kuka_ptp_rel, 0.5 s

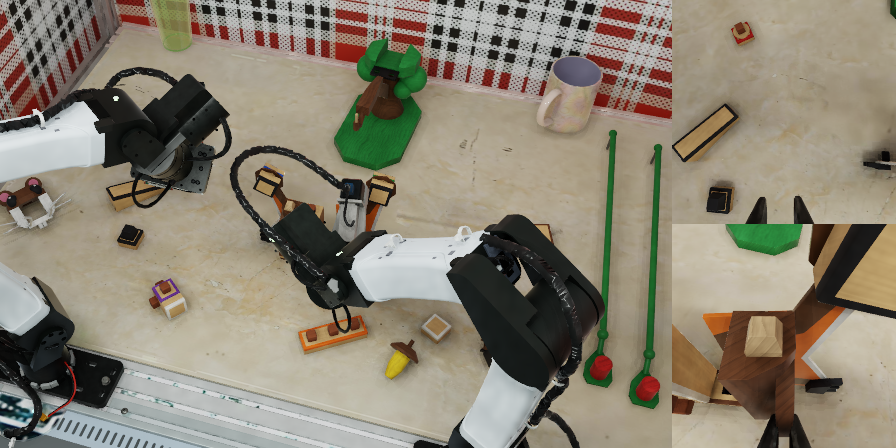R joints 62 86 44 -16 44 42, 255 -70 92, 80 1 -61, 8 -99 10, 8. L joints -37 72 58 -49 -28 -32, 278 194 160, 59 14 -79, 7 -99 -12, 18. Camera -397 -216 952, 62 17 -77, 27 -96 0

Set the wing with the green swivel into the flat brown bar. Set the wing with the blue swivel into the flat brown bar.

R: PTP_REL {A1 0.28, A2 0.78, A3 -0.33, A4 1.32, A5 0.02, A6 0.13}
R: GRIP(0.0)
L: PTP_REL {A1 -0.05, A2 -0.01, A3 -0.06, A4 0.04, A5 -0.03, A6 -0.05}
L: GRIP(17.0)
